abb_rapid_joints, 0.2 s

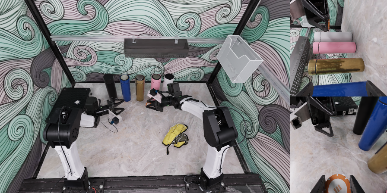R joints 20 112 76 -10 -51 -41, 408 -29 150, 17 88 -45, 98 -18 3, 38. L joints -3 113 47 50 62 101, 417 136 126, 41 -90 -13, -11 9 -99, 79. Camera -94 21 828, 64 -3 -77, -2 -100 2
T_ROB_R: MoveAbsJ [19.6,112.3,75.9,-10.1,-51.1,-40.6], vmax, fine, tool0;
T_ROB_R: g_MoveTo 37.7;
T_ROB_L: MoveAbsJ [-3.3,113.3,46.9,50.3,61.6,100.8], vmax, fine, tool0;
T_ROB_L: g_MoveTo 79.1;

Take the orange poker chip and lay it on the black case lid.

T_ROB_R: MoveAbsJ [20.8,114.0,77.6,-17.1,-54.9,-43.7], vmax, fine, tool0;
T_ROB_R: g_MoveTo 0.0;
T_ROB_L: MoveAbsJ [-13.3,126.0,58.1,64.9,73.7,91.8], vmax, fine, tool0;
T_ROB_L: g_MoveTo 80.2;
